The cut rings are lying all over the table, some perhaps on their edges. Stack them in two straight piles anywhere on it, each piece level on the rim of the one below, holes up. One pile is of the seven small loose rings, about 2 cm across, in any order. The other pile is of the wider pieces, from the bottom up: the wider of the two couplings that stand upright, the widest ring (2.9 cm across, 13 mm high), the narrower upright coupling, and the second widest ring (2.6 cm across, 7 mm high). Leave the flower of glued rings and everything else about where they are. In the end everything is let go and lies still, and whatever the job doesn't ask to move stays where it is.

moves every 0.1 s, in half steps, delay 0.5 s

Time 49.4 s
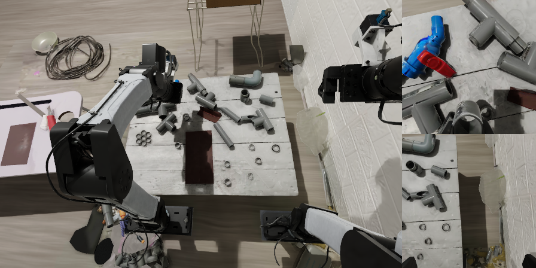C565 R567600317501589545600501494094 L462649354511591540597499477025

L560494514497508503500
L573490523499512502500
L558496515499510502500
L559498510497508505500
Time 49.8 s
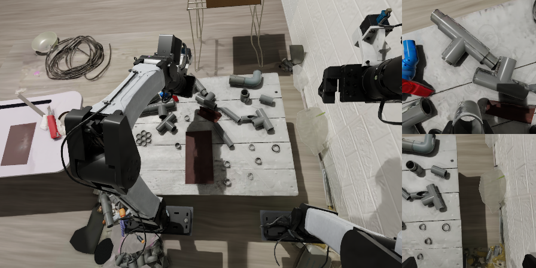C565 R567600317501589545600501494094 L473648358515591539595498469025

L563496509497508505500
L575494514497510505500
L558496508499508502500
L557498503497508505500
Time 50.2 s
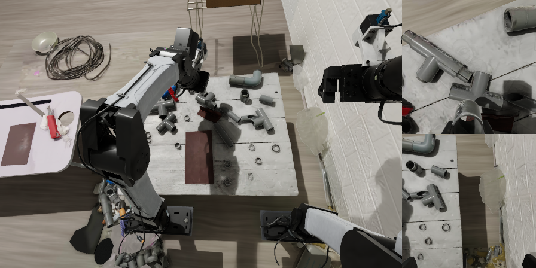C565 R567600317501589545600501494094 L484646361518591538592498461025

L560500500497508505500
L562498505497508505500
L570502499497510505500
L565506496497510505500
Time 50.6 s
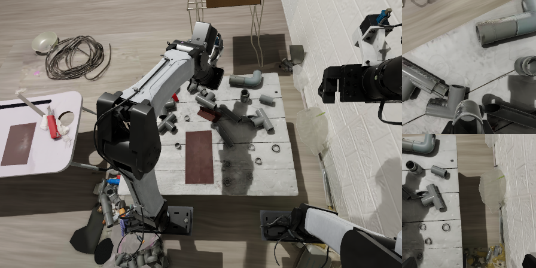C565 R567600317501589545600501494094 L494645362520591536590498456025

L549506499497506505500
L541510497497504505500
L533512499497502505500
L529512500
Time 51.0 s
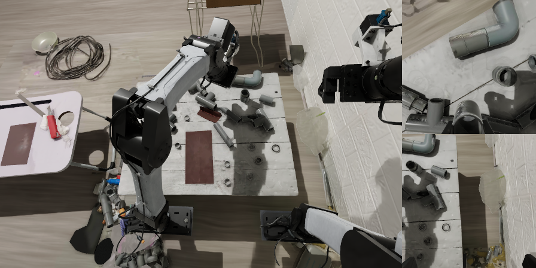C565 R567600317501589545600501494094 L507644363523591535586498448025

L523510500499500504500
L517512501
L513514503
L514514504
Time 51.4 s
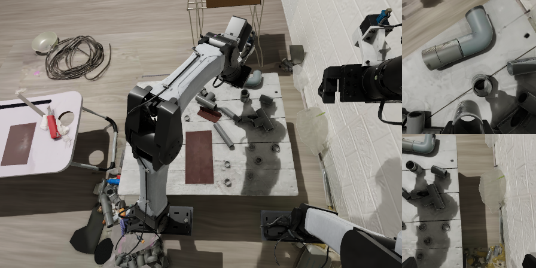C565 R567600317501589545600501494094 L516645362525591533582498443025

L514516506
L512514507
L509514510
L505510511
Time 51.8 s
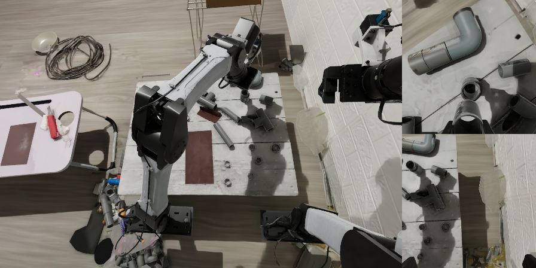C565 R567600317501589545600501494094 L520646361525591532581498442025

L503508512
L503510510
L503510510
L503510510
